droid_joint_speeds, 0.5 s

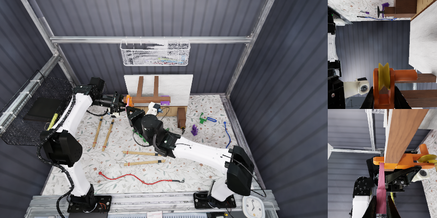R joints 61 88 70 17 23 88, 302 91 371, 79 61 -1, 1 -3 -100, 13. L joints -6 109 110 -72 72 -109, 374 101 314, 0 -95 -31, 100 -1 2, 25. Camera -131 -53 891, 64 -2 -77, -2 -100 0

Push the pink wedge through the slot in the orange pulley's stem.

[-0.03, 0.03, 0.03, 0.00, -0.03, 0.01, 1.00, 0.00, 0.00, 0.00, 0.00, 0.00, 0.00, 1.00]
